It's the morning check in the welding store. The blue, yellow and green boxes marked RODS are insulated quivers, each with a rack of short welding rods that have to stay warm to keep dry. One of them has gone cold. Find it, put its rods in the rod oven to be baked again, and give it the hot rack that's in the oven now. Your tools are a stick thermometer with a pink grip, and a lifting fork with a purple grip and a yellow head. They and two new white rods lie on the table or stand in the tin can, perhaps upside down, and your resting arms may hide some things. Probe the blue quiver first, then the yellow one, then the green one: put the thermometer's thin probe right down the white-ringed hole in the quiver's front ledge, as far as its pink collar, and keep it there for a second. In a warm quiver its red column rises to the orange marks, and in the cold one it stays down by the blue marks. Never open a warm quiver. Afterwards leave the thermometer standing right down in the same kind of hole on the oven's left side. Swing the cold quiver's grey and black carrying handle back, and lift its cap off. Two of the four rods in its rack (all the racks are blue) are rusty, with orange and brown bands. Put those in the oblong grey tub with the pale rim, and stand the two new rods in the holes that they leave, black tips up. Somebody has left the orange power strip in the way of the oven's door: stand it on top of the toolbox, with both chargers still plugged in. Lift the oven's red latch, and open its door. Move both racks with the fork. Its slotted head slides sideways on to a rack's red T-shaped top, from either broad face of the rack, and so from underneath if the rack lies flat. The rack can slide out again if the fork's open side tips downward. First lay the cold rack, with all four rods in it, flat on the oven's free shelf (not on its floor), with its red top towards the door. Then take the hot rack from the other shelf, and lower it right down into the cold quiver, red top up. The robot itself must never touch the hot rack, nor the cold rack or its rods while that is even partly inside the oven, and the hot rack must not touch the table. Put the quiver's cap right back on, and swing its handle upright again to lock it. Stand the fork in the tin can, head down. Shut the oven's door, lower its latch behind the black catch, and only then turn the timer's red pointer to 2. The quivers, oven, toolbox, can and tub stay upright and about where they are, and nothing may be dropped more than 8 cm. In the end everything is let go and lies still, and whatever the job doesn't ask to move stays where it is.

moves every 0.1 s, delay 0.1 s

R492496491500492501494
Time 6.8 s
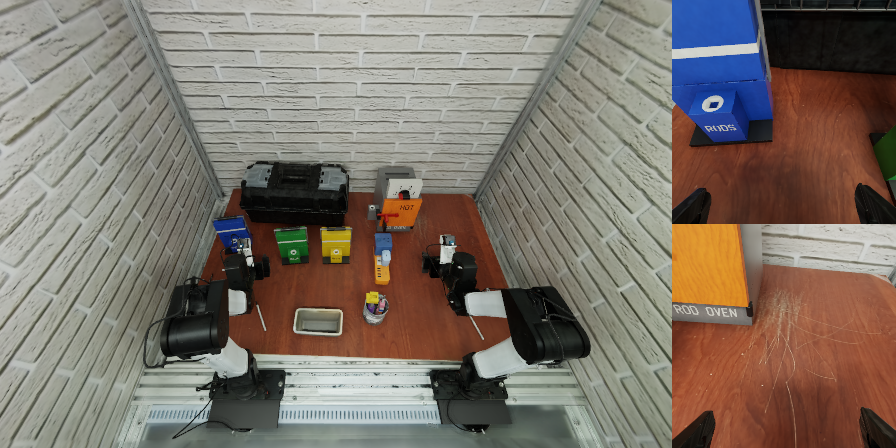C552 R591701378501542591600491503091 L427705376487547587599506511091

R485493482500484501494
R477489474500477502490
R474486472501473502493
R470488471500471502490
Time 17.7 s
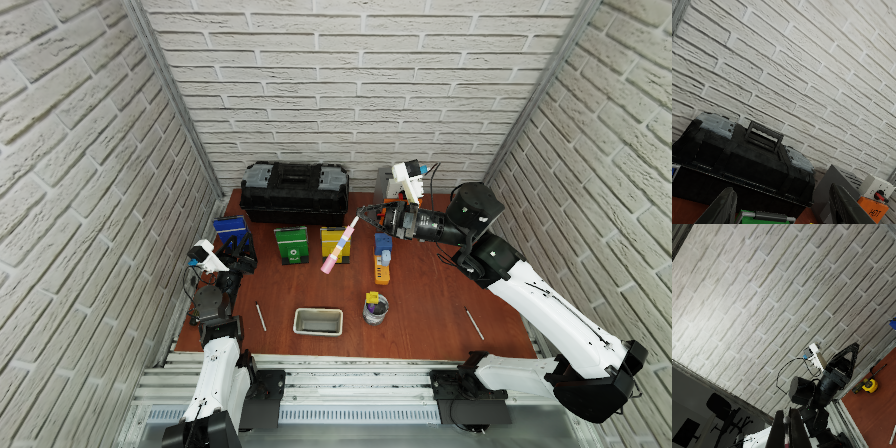C552 R507596338403490521505581559003 L440643356514470594581448472057

R471472537484514515499 L505448483519504486500
R471475535485513516499 L504445482519503486500
R470477533485512516499 L505443480520503486500
R475481530487511515499 L503446481519502487500
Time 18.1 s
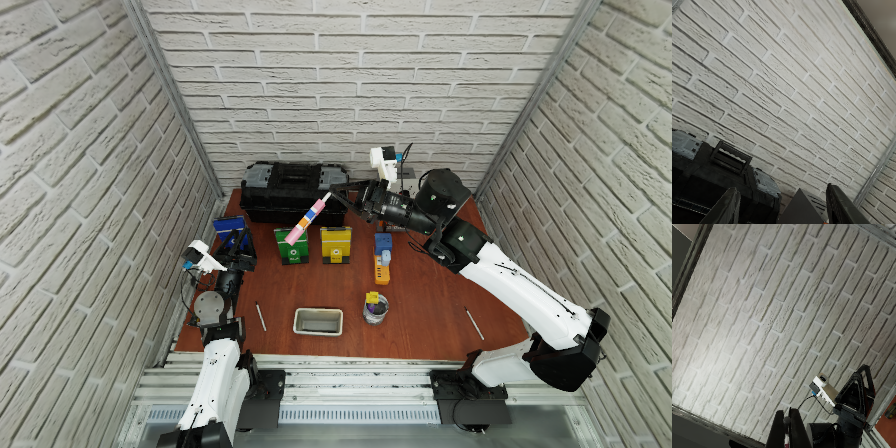C552 R497591346406486530502589545003 L442634353514458590573443462054

R474488530486511515499 L502445480519502486492
R473491531485512517499 L502444480520502485492
R478491526488510515499 L501451481517502487495
R477498527487510516499 L499451489516501489500
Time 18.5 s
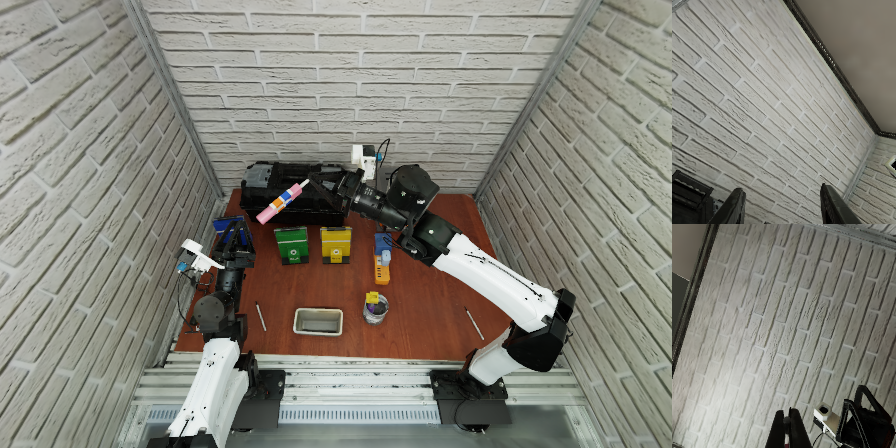C552 R486591353410483540496595531003 L445620348511442581564443449047

R477502528485511517499 L498452498513501490500
R481499524488510516499 L499459502510501492500
R481507523488510516499 L499471499507501494500
R484511523488510516499 L498483495505500496500
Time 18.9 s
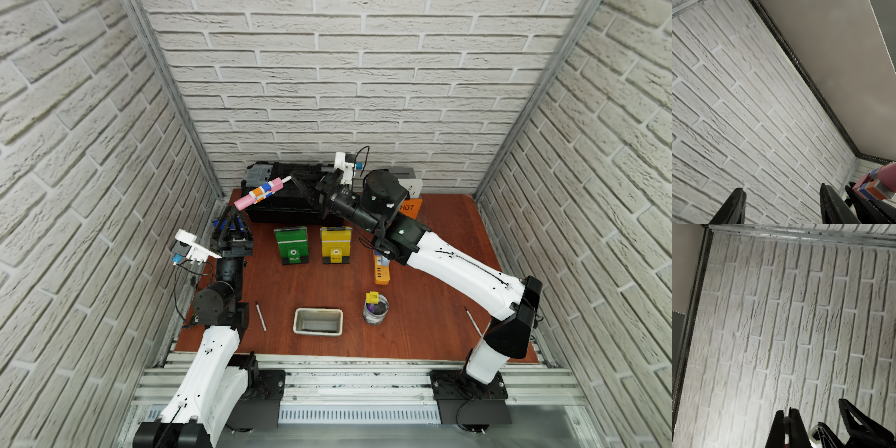C552 R477596359414482549488598516003 L445609349507433574559443443046

R485510523489509516499 L499489494504500497500
R486513520490508515499 L499489495504500498500
R490511517492507513499 L500490495503500499500
R494506512494507512499 L500491495503500499500
